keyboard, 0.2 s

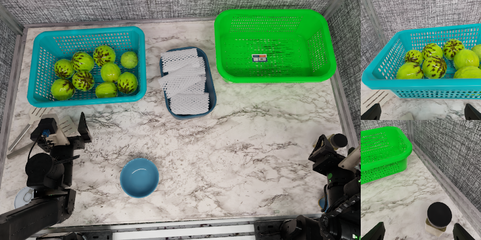R 414 599 106, 36 43 83, 91 4 -42, 76. L -329 634 190, -16 19 97, 98 11 14, 93. Camera 750, 0 96 28, 100 0 0

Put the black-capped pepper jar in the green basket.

R> d6 f9 s11 k3 e1 j1 x1
